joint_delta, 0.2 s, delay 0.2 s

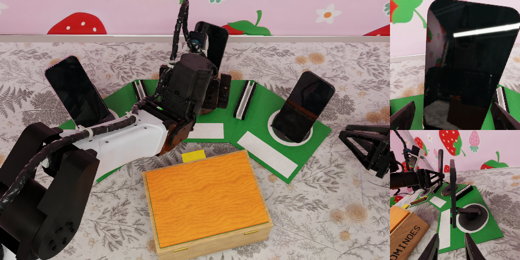R joints -20 112 42 41 -71 0, 402 -287 108, 60 78 -15, 66 -59 -46, 34. L joints -35 134 94 11 -19 -11, 553 -2 103, 87 -19 -45, -21 -98 1, 95. Camera 6 7 759, 53 0 -85, 0 -100 0

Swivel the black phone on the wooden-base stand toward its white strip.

R500500500500500500501 L517507493522499506501
